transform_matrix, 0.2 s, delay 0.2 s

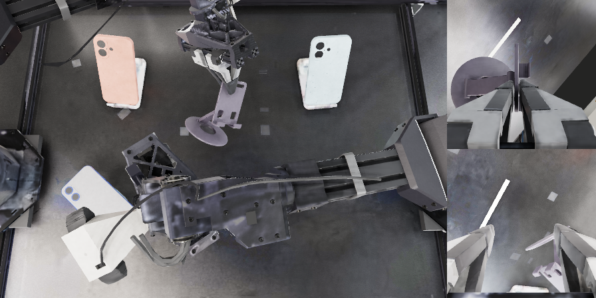R -55 79 237, 27 19 -94, 78 53 33, 50. L 130 -9 181, -54 -28 -79, -53 -62 58, 3. Camera -160 -7 805, 28 1 -96, 0 -100 -1
right matrix: -0.560 0.784 0.268 -0.055 0.829 0.526 0.191 0.079 0.009 0.329 -0.944 0.237; gripper: 0.050
left matrix: 0.652 -0.530 -0.541 0.130 -0.734 -0.618 -0.279 -0.009 -0.187 0.580 -0.793 0.181; gripper: 0.003

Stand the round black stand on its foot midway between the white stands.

right matrix: -0.619 0.623 0.478 -0.097 0.785 0.476 0.396 0.104 0.019 0.621 -0.784 0.195
left matrix: 0.567 -0.712 -0.413 0.164 -0.812 -0.402 -0.422 0.002 0.134 0.575 -0.807 0.182; gripper: 0.000
